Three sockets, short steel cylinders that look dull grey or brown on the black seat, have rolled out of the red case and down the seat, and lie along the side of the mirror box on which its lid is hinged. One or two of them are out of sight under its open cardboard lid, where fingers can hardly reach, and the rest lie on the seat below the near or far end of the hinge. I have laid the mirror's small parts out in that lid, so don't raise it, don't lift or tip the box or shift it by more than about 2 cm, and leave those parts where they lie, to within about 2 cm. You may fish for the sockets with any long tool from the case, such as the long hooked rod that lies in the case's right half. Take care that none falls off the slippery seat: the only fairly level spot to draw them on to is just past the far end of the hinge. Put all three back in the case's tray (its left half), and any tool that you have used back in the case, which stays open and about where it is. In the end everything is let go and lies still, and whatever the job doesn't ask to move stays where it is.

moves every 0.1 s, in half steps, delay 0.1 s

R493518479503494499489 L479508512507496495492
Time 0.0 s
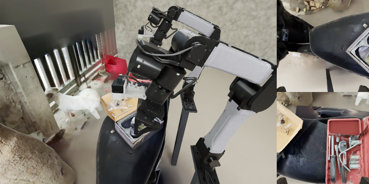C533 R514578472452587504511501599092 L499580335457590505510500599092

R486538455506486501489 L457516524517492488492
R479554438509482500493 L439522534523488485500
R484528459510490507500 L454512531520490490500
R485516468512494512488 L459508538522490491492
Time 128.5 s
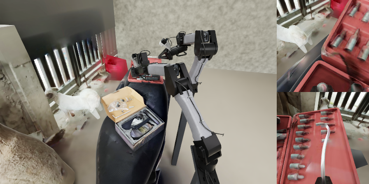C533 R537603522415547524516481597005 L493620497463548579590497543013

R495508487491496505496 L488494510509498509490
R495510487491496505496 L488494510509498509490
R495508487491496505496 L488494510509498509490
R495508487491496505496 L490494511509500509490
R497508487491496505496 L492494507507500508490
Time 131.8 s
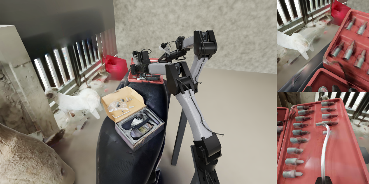C533 R537611522415547524517482597005 L492613497461541582590499544027

R495520484492496503496 L510358471516500508500
R495518484492496503496 L508378475514500507500
R494518486492496503496 L495382460511496505500
R494522486490496502496 L483382443509492504500
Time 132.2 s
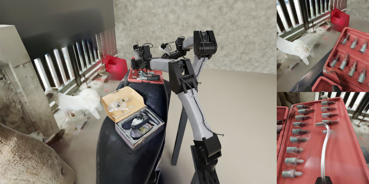C533 R537611522415547524517481597005 L493603495460537584590499544027

R495524484490496502496 L476366426509490504500
R495522484490496502496 L476366435511492505500
R495520484490496502496 L477380447512492508500
R495516484492496503496 L472400439508490506500
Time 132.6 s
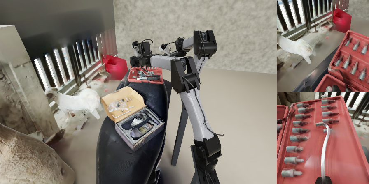C533 R537612522415547524517482597005 L491596490458537583589499546027

R495516484492496503496 L465412425505488504500
R495516484492496503496 L452408407504484502500
R495516484490496502496 L456400416507486504500
R495516484490496502496 L458394413509486504500
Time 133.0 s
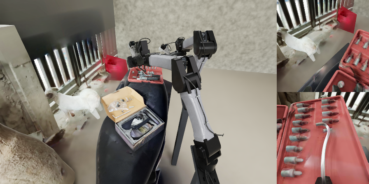C533 R537613522415547524517481597005 L485595483454539580587500550027

R495516484490496502496 L466400410507486504500
R495516484490496502496 L466408401504486502500
R495516484490496502496 L473410415505488504500
R495516484490496502496 L474412412505486504500
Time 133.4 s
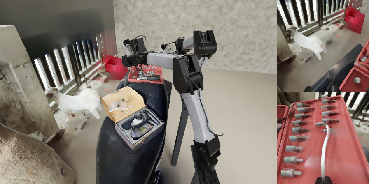C533 R537613522415547524517481597005 L478590472449541576583500556027

R495514484492496503496 L479416407505486504500
R494508486494496504496 L475420396504484502500
R496506489 L478418409505486504500
R497506492 L479418407505486504500
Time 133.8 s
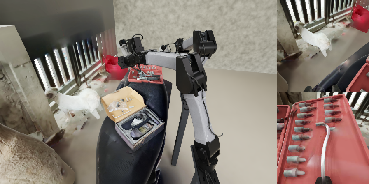C533 R536614521415547522516484597005 L473588462445543571579500561027

R497504492 L483424403505486504500
R497504492 L483430394503484504500
R496504494 L487428409505486504500
R496504494 L488428407505486504500
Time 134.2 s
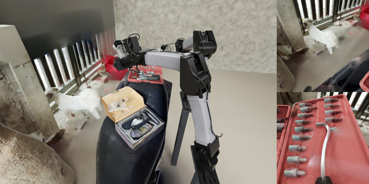C533 R536614521414547522516484597005 L468586450440545566574500567027

R496504494 L491432404505486504500
R498504495 L491440391503484504500
R498504495 L492436407505486504500
R498504495 L496438409505486504500
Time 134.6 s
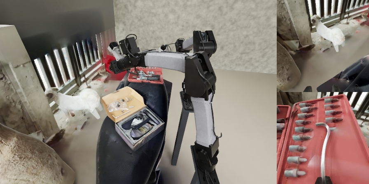C533 R536614521414547522516484597005 L465586438436547561569500572027

R498504495 L498442408505486504500
R498504495 L499450393503484504500
R498504495 L500446409505486504500
R498504495 L505446409505486504500
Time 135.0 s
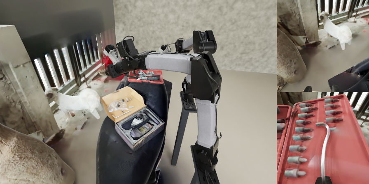C533 R536614521414546522516484597005 L462586426433549555563500577027

R500502496 L508450410505486504500
R500502496 L511458396503484504500
L509454413505486504500
L512454412504486506500
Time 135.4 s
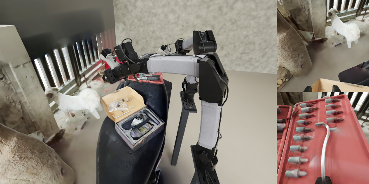C533 R536614521414546521516485598005 L460587414429551549557501582027

L516458412504486506500
L517464401503484504500
L515458416504486506500
L516456427505488507500
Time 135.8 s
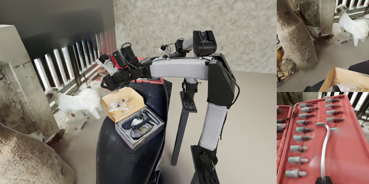C533 R536614521414546521516485598005 L460589402427554542551501586027

L521460439505490507500
L520462441504490506500
L517456446505490509500
L518452453505492509500
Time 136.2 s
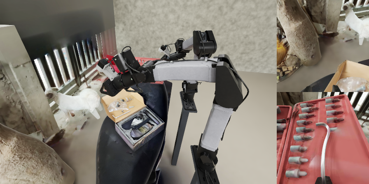C533 R536614521414546521516485598005 L461591395426555538547501589027

L518454458505494509500
L517452461505494509500
L516454463505494509500
L517456466505494509500
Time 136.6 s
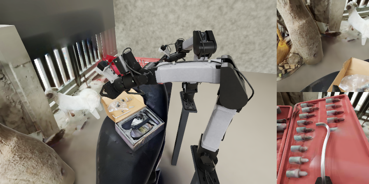C533 R536614521414546521516485598005 L461592390425555536544501590027

L518456464505494509500
L515454469505494509500
L514450476505496509500
L514450480505496509500
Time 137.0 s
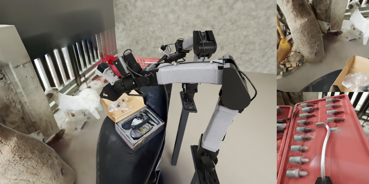C533 R536614520414546521516485598005 L462592388425556535542501591027

L514450480505498509500
L514450480505498509500
L514450480505498509500
L513450482505498509500
L515450483506498510500
L513454486505498509500
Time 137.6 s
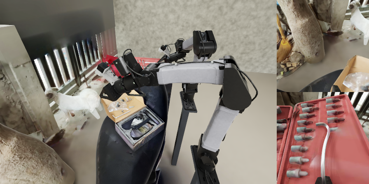C533 R536614520414546521516485598005 L462592387424556534542501591027

L512462490505498507500
L509470491504498506500
L509470491504498506500
L509470491504498506500
L509470491504498506500
L509470491504498506500
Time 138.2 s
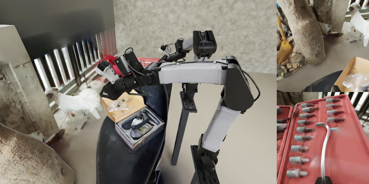C533 R536614520414546521516485598005 L462590387423554534541501591027

L509472491504498506500
L506482492
L503496495
L499504497
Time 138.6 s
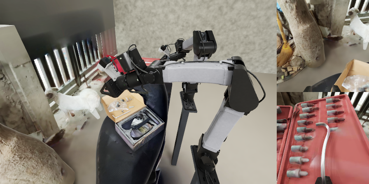C533 R536614520414546521516485598005 L464586386421551535541501591027

L497504496
L497502496
L497502496
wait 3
R500500500501500498520
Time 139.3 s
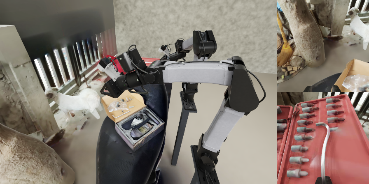C533 R536614520414546521516485598005 L464586386421551535541501591027

R500500500501500498520
R500500500501500498515
hold
hold
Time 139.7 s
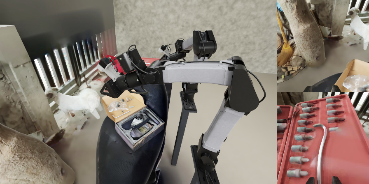C533 R536614520414546521516485598023 L464586386421551535541501591027

hold
R507474499
R514448498
R517424484503494499500
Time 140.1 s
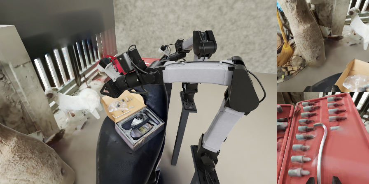C533 R536614519414548519515487598023 L464586386421551535541501591027

R515406469507488499500
R505430440508478497500
R492458416504470497500
R485478408504466497500
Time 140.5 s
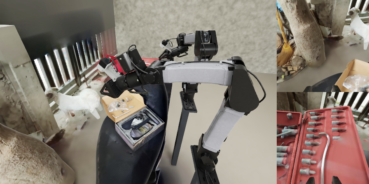C533 R537604515415550517508481598023 L463586386421551535541501591027

R480478405505464498505
R476474404507462499505
R477474406507464499500
R479482407507464499500
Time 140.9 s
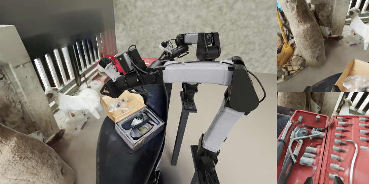C533 R534603501415553503490479597028 L463586386421551535541501591027

R480488410506466496500
R481494408507466495500
R483504407504468493500
R485516408502470492500
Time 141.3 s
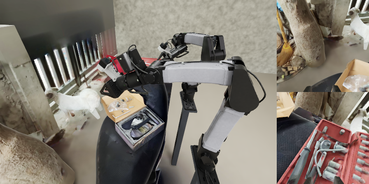C533 R530601486417554489470473592028 L463586386421551535541501591027

R486524411500472491500
R491520437500482491500
R490522444499486493500
R485528444500486491500
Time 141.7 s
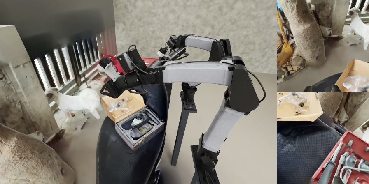C533 R528603471422558476453471584028 L463586386421551535541501591027

R480534432502482492500
R479522456504490495500
R477524464505494498500
R471530464505494498500
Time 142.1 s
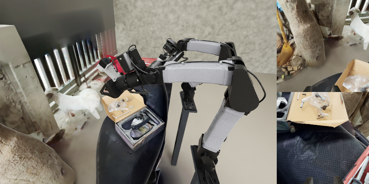C533 R526608458429562466440474576028 L463586386421551535541501591027

R467538448505490498500
R468524469504496500500
R464522473505500503500
R460524469507498504500
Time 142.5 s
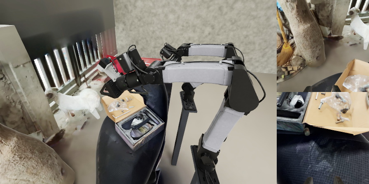C533 R525615448436565458431476568028 L463586386421551535541501591027

R460534449507492504500
R461520470506498505500
R453522477505504507500
R446528474505504509500
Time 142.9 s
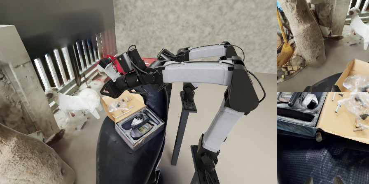C533 R524621438442568455424476560028 L463586386421551535541501591027

R451532469503502508500
R449532477501506507500
R444520488501512512500
R446518487500510513500
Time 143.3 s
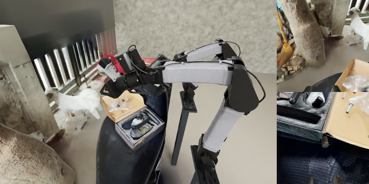C533 R521629432447571454421477557028 L463586386421551535541501591027

R453506492499510515500
R453502497499510515500
R454500498497510514500
R460502496498508513500
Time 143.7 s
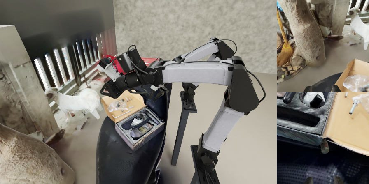C533 R518634430446571455421476557028 L463586386421551535541501591027

R464502496499508511500
R464500496498508513500
R466500497497508510500
R468504498497508510500
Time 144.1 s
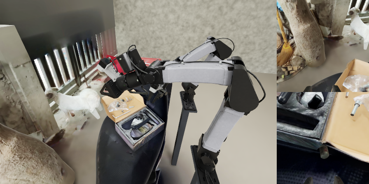C533 R516636428445570455422475557028 L463586386421551535541501591027

R470498498497508510500
R471494499497506510500
R472488502497506510500
R474488503497506510500
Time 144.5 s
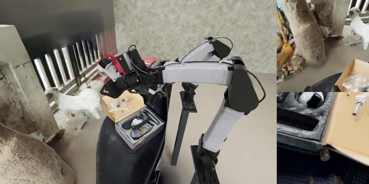C533 R515638427445570455422475558028 L463586386421551535541501591027

R477488502497506510500
R477488502497506510500
R479488503497506510500
R479490503498506508500
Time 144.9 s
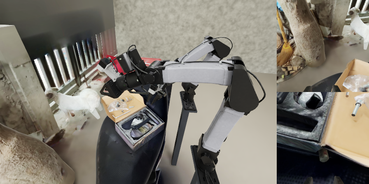C533 R515637427444570455422475558028 L463586386421551535541501591027

R479490503498506508500
R479490503498506508500
R479490503498506508500
R479490503498506508500
R479490503498506508500
R481490502498506508500
R487492500499504506500
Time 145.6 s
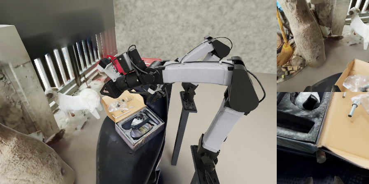C533 R514637428443569456423474559028 L463586386421551535541501591027

R491494500
R496498500
hold
hold
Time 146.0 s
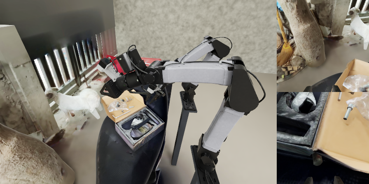C533 R512636428441568457425473560028 L463586386421551535541501591027

hold
R495508496
R491516491
R488522488
R486520487
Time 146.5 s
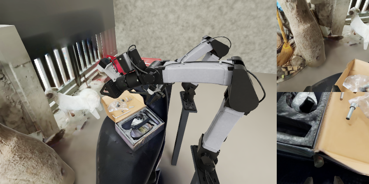C533 R512637427441568456424473560028 L463586386421551535541501591027

R484516488
R483512489
R484508492
R483504494
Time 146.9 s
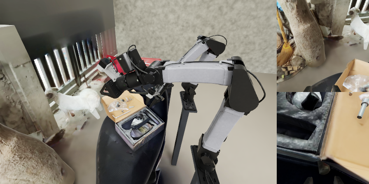C533 R511642425442569456424474559028 L463586386421551535541501591027

R485502495
R487502496
R489502495
R491502496
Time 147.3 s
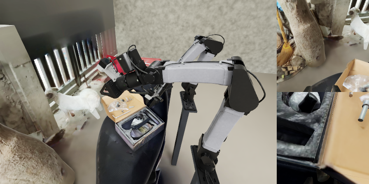C533 R510643423441568457424473560028 L463586386421551535541501591027

R493504496
R493504496
R493506496
R495504497
